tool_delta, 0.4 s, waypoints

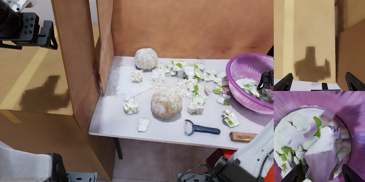R 544 498 427, 3 96 26, 98 3 -21, 75. L -268 245 366, 0 88 48, 100 1 -2, 95. Camera 568, 0 76 64, 100 0 0

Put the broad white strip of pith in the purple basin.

R512449427499501501495 L500500500
